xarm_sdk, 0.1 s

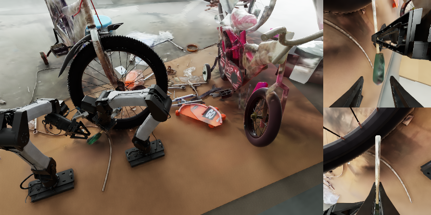R 136 -67 113, 20 13 -97, -79 -56 -24, 7. L 112 24 137, -48 -70 -54, -42 -35 83, 57. Camera -598 -82 989, 64 -26 -73, -37 -93 0
right.set_servo_cartesian([136.0, -66.7, 112.9, -166.2, -0.5, -55.1])
right.set_gripper_position(63)
left.set_servo_cartesian([111.8, 24.3, 137.5, 122.9, -7.3, -39.0])
left.set_gripper_position(517)

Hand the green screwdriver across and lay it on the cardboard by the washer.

right.set_gripper_position(0)
left.set_servo_cartesian([110.8, 2.3, 128.1, 123.3, -9.1, -37.5])
left.set_gripper_position(518)
